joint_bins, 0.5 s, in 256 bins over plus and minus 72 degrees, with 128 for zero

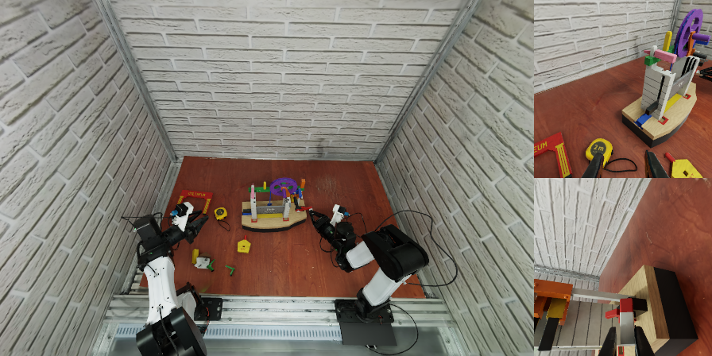R joints 21 99 14 75 -8 67, 345 -149 96, 85 48 -20, 2 -40 -92, 15. L joints 32 52 29 -12 68 33, 267 286 209, 75 -63 -22, -64 -77 1, 34. Camera -107 56 915, 62 -1 -79, 1 -100 2

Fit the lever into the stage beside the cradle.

128 128 129 128 128 128 70 128 128 128 128 128 128 91
